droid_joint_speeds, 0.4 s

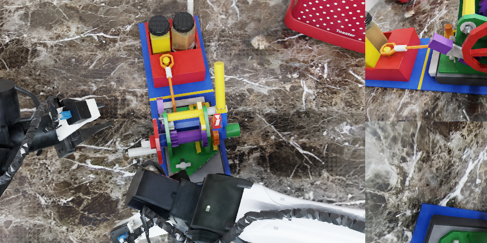R joints 72 91 66 -43 8 -47, 132 31 103, 23 30 -93, 84 42 34, 4. L joints -3 72 31 -1 50 53, 288 156 132, 43 -80 -42, -90 -33 -28, 35. Camera 1 -2 853, 36 1 -93, 0 -100 -1

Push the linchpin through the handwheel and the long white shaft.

[0.26, 0.01, -0.18, 0.43, 0.58, -1.03, 1.00, -0.40, 0.08, 0.80, -1.49, -0.15, -0.40, 0.64]
